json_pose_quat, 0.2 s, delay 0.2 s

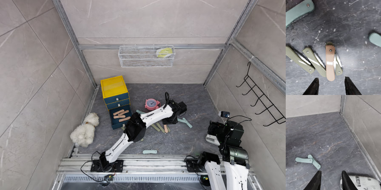R 190 -355 228, 83 -22 -51, -25 -97 0, 33. L 270 -106 83, 16 1 -99, 5 -100 0, 40. Camera -135 70 875, 65 1 -76, 0 -100 -1
{"right": {"position": [0.190, -0.355, 0.228], "rotation": [0.064, 0.861, -0.111, 0.492], "gripper": 0.033}, "left": {"position": [0.270, -0.106, 0.083], "rotation": [0.004, -0.996, -0.025, -0.081], "gripper": 0.040}}

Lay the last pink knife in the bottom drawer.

{"left": {"position": [0.268, -0.104, 0.079], "rotation": [0.014, -0.996, -0.026, -0.081]}}
